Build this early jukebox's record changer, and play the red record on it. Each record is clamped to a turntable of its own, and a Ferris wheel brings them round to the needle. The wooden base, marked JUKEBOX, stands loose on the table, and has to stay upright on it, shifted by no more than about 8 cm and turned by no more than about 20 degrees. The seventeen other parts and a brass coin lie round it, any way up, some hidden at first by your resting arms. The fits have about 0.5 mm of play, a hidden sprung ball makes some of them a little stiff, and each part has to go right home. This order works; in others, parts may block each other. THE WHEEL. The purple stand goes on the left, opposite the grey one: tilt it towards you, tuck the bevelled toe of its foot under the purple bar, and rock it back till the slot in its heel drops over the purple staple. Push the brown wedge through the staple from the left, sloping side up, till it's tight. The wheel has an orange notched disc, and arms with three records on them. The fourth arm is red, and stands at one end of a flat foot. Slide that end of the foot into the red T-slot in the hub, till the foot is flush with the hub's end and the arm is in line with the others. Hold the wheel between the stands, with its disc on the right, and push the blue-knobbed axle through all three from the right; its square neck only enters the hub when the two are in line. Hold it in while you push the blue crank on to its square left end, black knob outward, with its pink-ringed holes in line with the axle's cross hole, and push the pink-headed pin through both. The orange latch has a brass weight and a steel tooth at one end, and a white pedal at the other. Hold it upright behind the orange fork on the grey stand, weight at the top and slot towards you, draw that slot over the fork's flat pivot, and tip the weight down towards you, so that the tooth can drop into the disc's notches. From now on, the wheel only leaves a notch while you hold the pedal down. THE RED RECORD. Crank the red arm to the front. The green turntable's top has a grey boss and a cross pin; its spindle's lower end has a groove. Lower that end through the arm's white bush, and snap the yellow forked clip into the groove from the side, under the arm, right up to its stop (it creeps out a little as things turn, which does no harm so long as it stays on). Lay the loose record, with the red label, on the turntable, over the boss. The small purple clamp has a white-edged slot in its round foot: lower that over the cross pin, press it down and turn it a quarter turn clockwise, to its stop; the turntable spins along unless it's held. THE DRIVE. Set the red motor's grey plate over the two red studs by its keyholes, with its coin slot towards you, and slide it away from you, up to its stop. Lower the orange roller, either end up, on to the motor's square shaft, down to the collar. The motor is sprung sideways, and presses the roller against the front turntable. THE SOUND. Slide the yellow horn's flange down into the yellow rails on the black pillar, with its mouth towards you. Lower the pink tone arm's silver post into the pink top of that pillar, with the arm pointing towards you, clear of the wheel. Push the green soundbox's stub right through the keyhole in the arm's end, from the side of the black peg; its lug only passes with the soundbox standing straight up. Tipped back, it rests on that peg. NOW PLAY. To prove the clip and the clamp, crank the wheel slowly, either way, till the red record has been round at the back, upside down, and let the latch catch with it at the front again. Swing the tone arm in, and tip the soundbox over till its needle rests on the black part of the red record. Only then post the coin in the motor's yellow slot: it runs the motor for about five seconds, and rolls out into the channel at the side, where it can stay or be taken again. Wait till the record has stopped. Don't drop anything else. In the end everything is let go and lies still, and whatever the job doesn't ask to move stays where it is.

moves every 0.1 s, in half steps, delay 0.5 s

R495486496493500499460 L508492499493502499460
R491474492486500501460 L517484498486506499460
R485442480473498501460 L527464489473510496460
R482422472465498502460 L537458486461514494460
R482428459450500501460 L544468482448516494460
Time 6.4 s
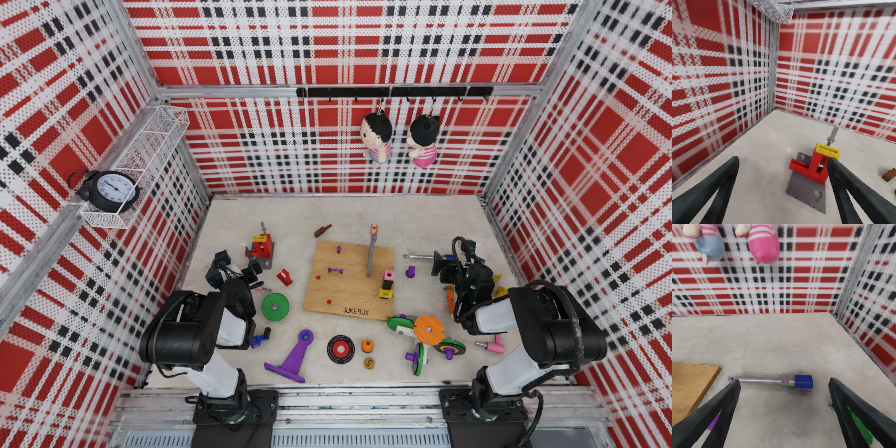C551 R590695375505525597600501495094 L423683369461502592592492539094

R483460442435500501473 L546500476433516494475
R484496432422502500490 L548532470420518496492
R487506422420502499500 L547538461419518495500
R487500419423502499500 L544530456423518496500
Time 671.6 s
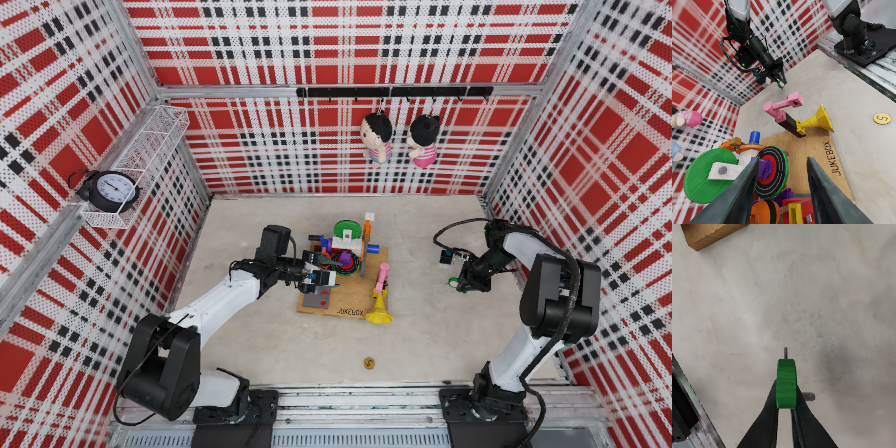C551 R593706350467594496535516592012 L503672344593536508484559421052

R443464453508468512490 L536500460522532489500
R440462450509466515490 L538496457525532489500
R437462448509466515490 L540496458527534489500
R444466449507468514490 L536494462526532488500
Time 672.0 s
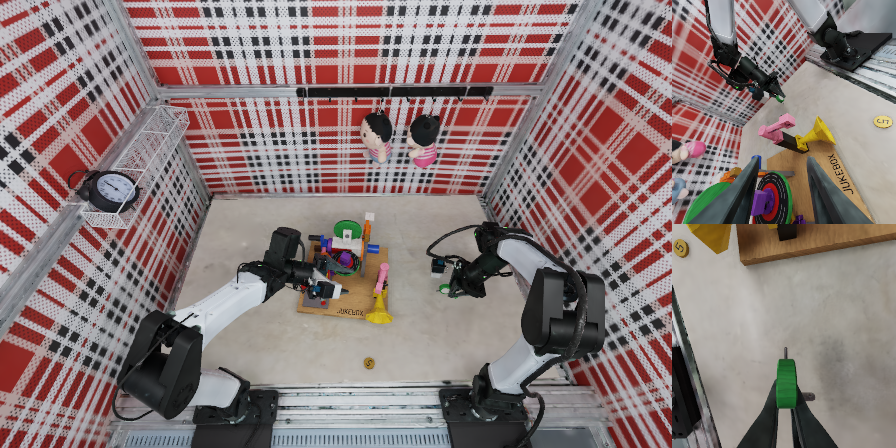C551 R583702344463593494518513597012 L509671338595532498475569432052

R440464448507468514490 L539490462527532486500
R438464446507466514490 L542486462530534486500
R444468449505470512490 L539484465527532486500
R441464446507468514490 L539486462527532486500
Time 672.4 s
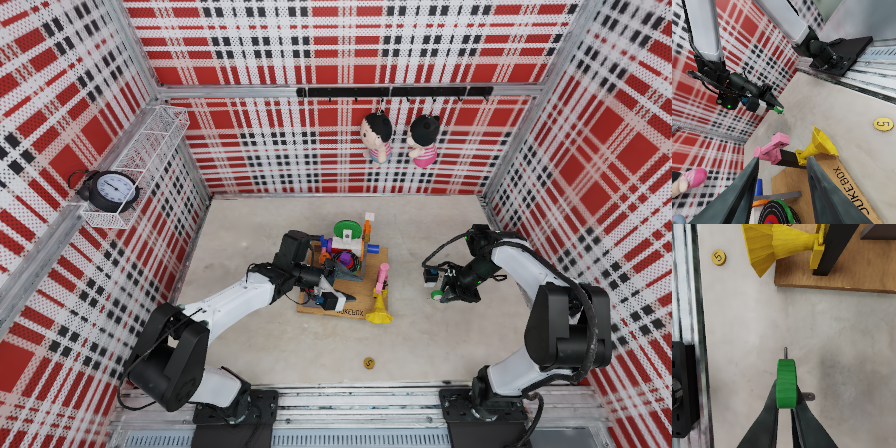C551 R575698338459591491500509600012 L515672333595529487469576444052

R441464443507468514490 L537494458526532488500
R445468450507470514490 L534498458522528489500
R445466447506470515490 L531508450524524486500
R449468452505472512490 L525516445526520485500
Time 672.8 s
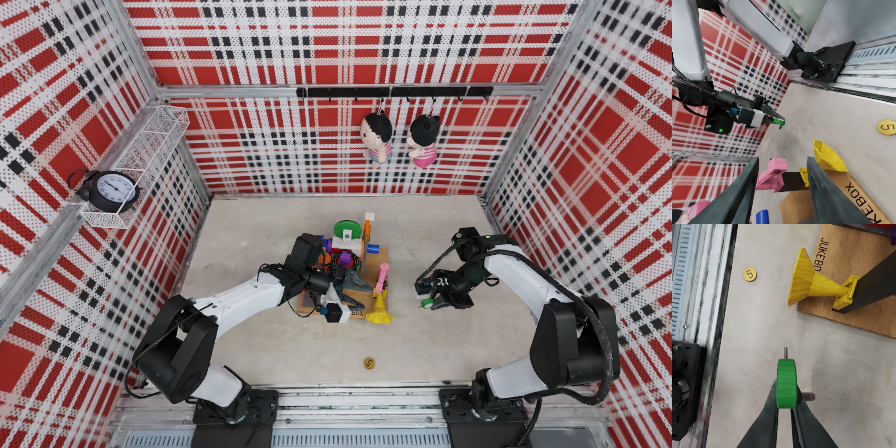C551 R565694331456589487481505598012 L521672327593527476464584459052

R447468451505472512490 L523522444527516483500
R464474465504482511490 L515516460520510488500
R472474474504486508490 L510502485516504490500
R475476477504488508490 L507492501512500492500
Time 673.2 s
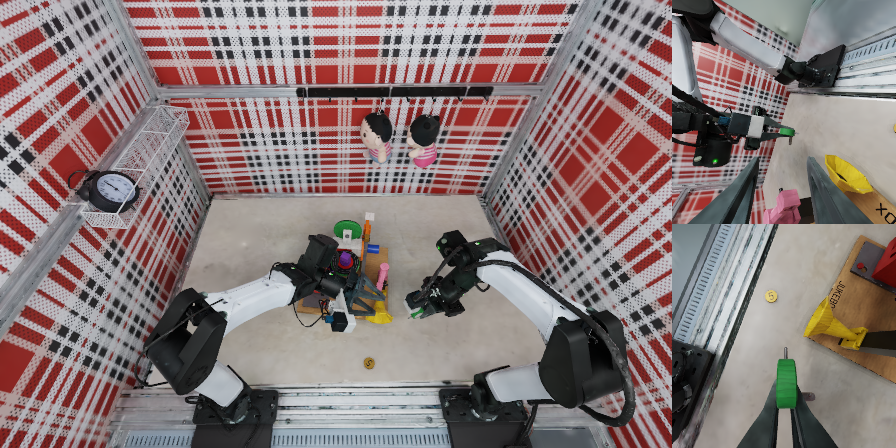C551 R555690324454587483464499593012 L526671322590526466464590475052

R473474476505486509490 L503496500508500494500
R475472480505488509490
R479472485505492509490
R479474488506492508490
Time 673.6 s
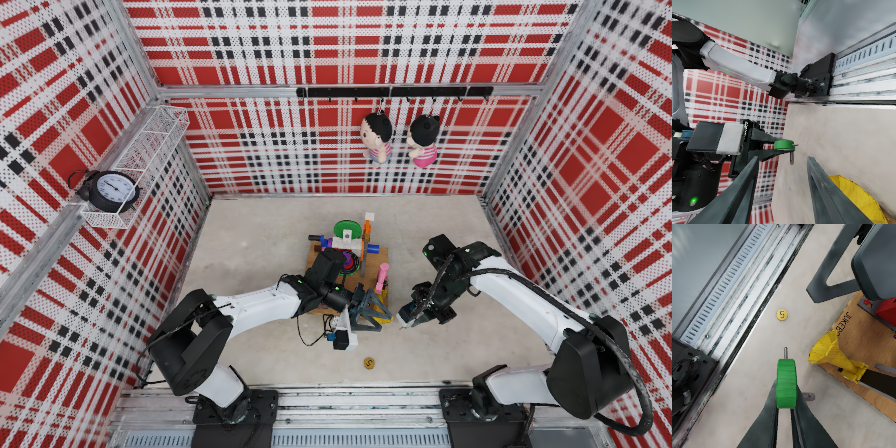C551 R548687318453585478451496587012 L529675314588525460467593485052

R480472489506492508490
R479472491506492508490
R479470493508494509490
R483472496506496508490
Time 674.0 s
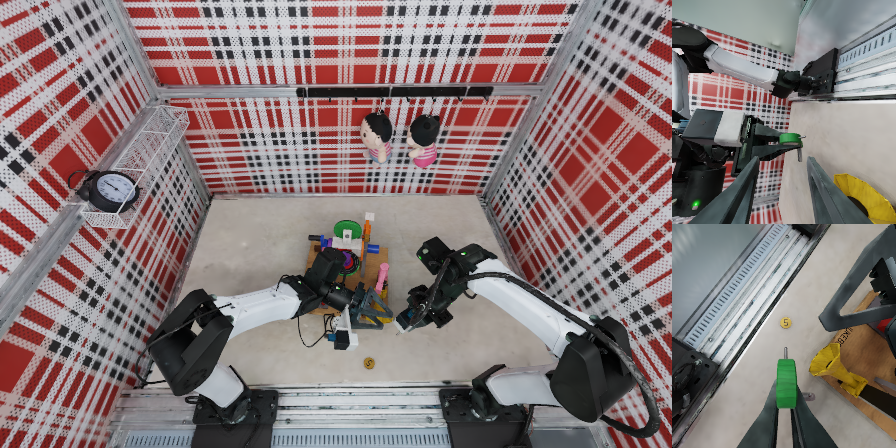C551 R545686314453585474445495583012 L530674314589523461470595489052

R487474500506500508490
R490476502506502508490
R492476504505502507490
R492478504505502507490
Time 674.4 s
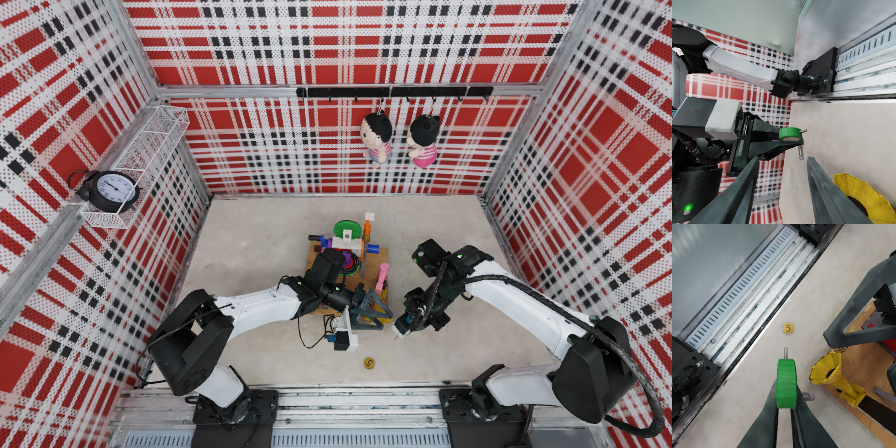C551 R543685312454584472441494580012 L530675314589524461470595489052

R492478504505502507490
R493480502503502505490
R494486501
R497494500
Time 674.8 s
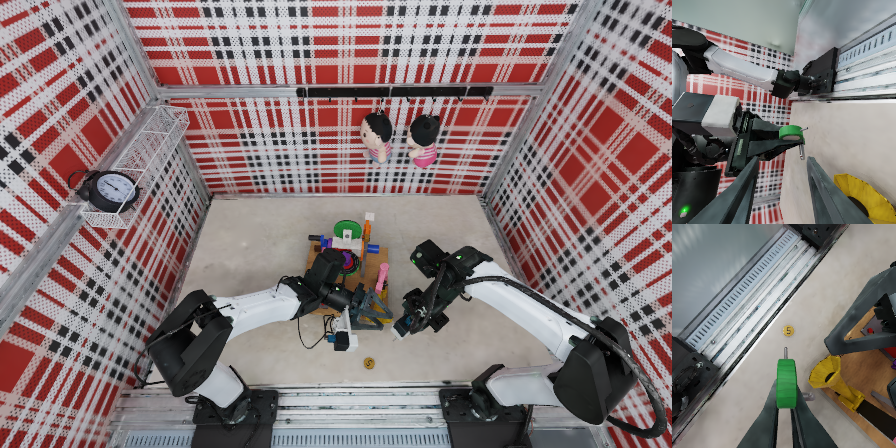C551 R542685312454584472440493580012 L530674314589523461471595490052

hold
hold
hold
L515502494500500503500
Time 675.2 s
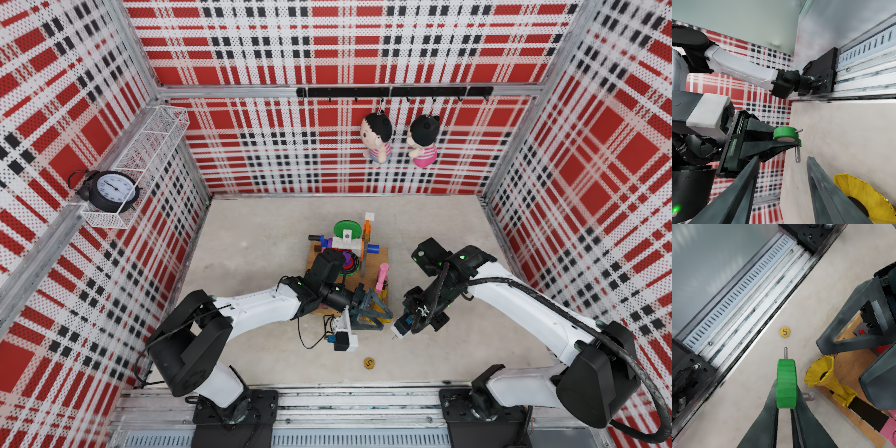C551 R541683312451584475441490580012 L530674314589523461471595490052

L526506488
L531506487
L532506495
L525508505497494503500
L522512508496494505500
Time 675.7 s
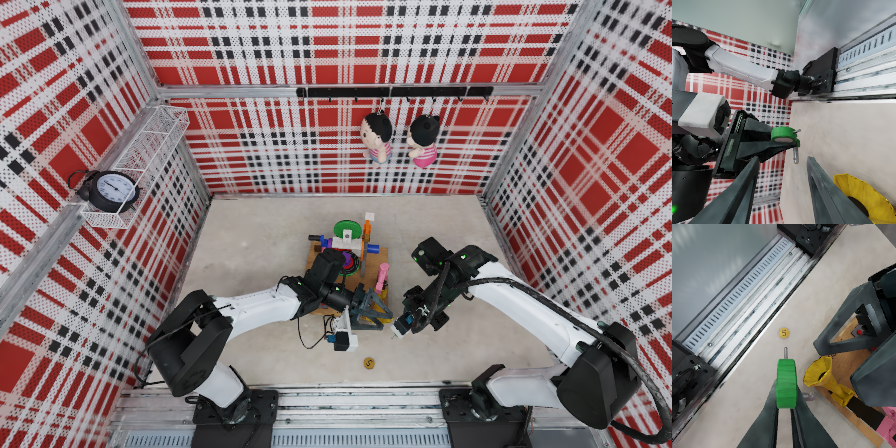C551 R541682312451583474441490580012 L530674313589524461470595490052

L522512508495494503500
L525512505495496503500
L526512503495496503500
L524510502495496503500
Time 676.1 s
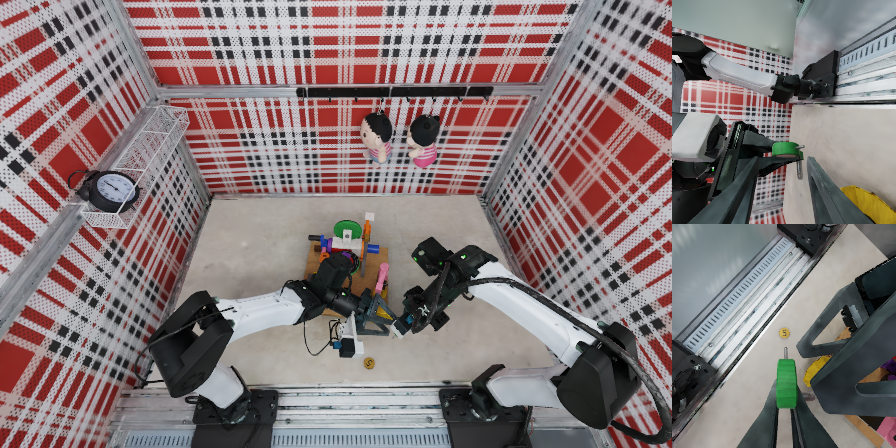C551 R541682312451583474441490580012 L533674310588524460470595493052

L521508507
L515506510
L511506512
L510504510
